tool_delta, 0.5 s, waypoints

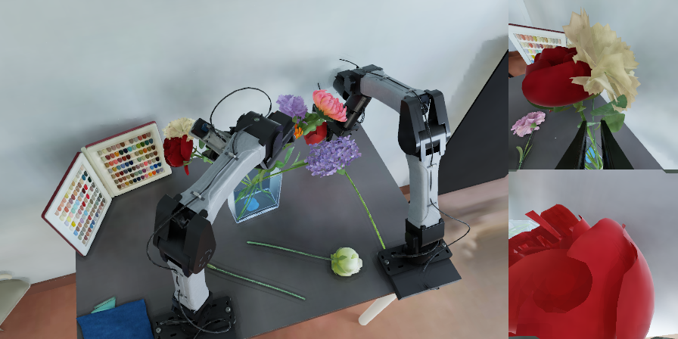R 231 900 710, -39 87 -30, 66 49 57, 0. L -110 702 539, -72 51 46, 39 -25 89, 20. Camera 1001, 0 82 57, 100 0 0

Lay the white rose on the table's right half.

R492519568506496508499 L500500500500500500499
